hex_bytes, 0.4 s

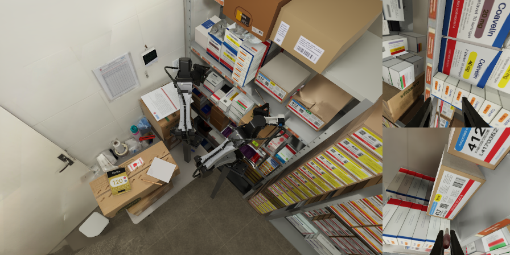R 379 973 595, 53 5 85, 26 94 -22, 10. L 85 957 798, 69 40 60, 18 -90 39, 39. Camera 1407, 0 90 44, 100 0 0

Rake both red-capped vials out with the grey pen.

82A7C78057F37F57E1FFF80080080080080080091C
